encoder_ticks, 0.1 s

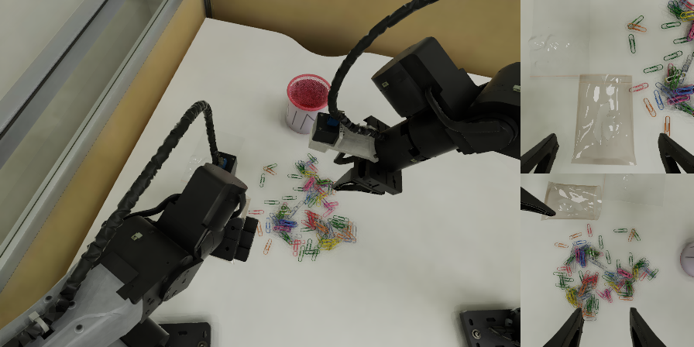R joints 45 94 72 -44 -16 -30, 241 -5 143, 9 48 -87, 98 -21 -1, 45. L joints -38 53 27 -35 -9 -16, 192 193 74, 47 -17 -87, -33 -94 0, 93. Camera 25 143 592, 44 -4 -90, -4 -100 2
2559,3112,2868,1553,1865,1711,45,1618,2655,2359,1645,1948,1862,93

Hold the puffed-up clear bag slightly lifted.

2559,3112,2868,1553,1865,1711,45,1646,2698,2307,1741,1966,1908,93
